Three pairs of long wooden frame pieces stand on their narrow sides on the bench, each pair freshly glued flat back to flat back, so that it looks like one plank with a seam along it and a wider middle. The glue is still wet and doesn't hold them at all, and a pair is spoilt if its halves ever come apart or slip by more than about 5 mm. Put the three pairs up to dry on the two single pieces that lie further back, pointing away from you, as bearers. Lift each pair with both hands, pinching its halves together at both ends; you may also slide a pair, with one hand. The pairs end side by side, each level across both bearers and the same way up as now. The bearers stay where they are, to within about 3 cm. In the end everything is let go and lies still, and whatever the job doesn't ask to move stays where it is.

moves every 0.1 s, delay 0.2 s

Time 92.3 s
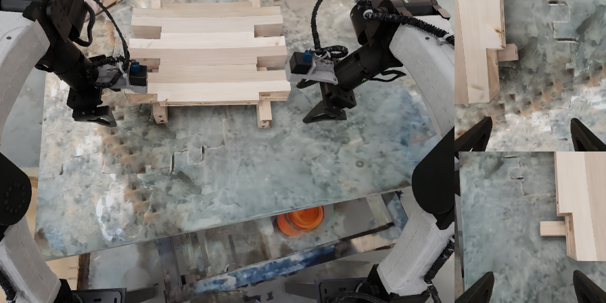C568 R542645335443582492496507600082 L446648333527596495502495400082

R503489504507501502500 L497482496505499499500
R503489505506501502500 L497483497505499499500
R503490504506501502500 L497482498505499499500
R503489504506501502500 L497482498505499499500
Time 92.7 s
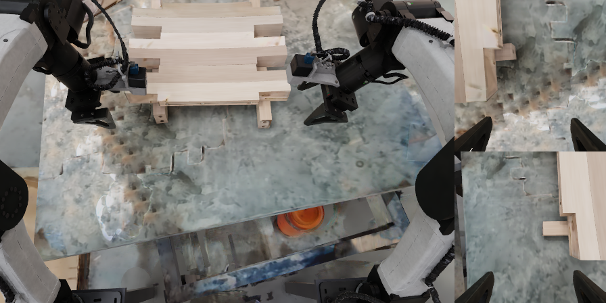C568 R542645334443582492496507600082 L446648332527596496502495400082

R502490504505501502500 L497482498505499499500
R501493503504500502500 L498484498504500499500
R500497502 L499490499
hold
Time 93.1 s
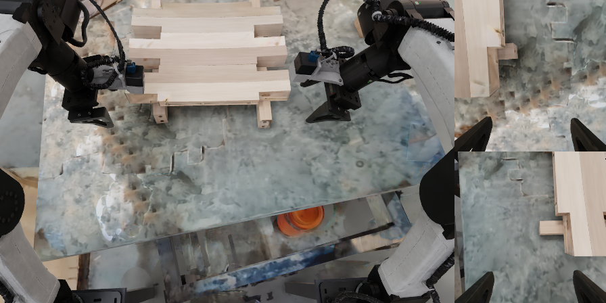C568 R543642335443582496497503600082 L445645332527596499503498400082

L500502499
L500502499
L500502499
L500502499
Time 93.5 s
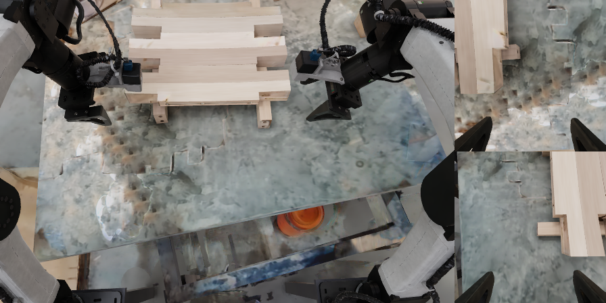C568 R543642335442581497496501600082 L445643332528596501503500400082

L500502499
L500502499
hold
hold
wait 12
